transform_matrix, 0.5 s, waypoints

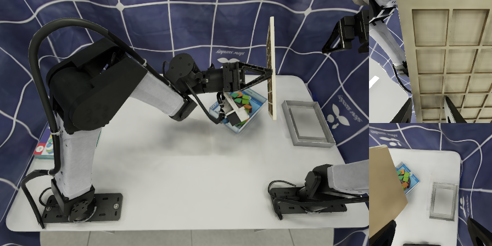R 280 -350 304, 46 3 -89, 3 -100 -1, 92. L 221 -148 278, -19 -92 34, 61 -38 -69, 39. Camera -105 57 571, 56 -4 -83, -4 -100 3
right matrix: 0.887 0.034 0.460 0.280 0.024 -0.999 0.027 -0.350 0.460 -0.012 -0.888 0.304; gripper: 0.092
left matrix: -0.768 0.611 -0.192 0.221 -0.073 -0.381 -0.922 -0.148 -0.637 -0.693 0.337 0.278; gripper: 0.039

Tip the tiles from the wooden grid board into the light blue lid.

right matrix: 0.887 0.034 0.460 0.280 0.024 -0.999 0.027 -0.350 0.461 -0.012 -0.887 0.304
left matrix: -0.771 0.615 -0.165 0.226 -0.087 -0.358 -0.930 -0.143 -0.631 -0.702 0.329 0.273; gripper: 0.000
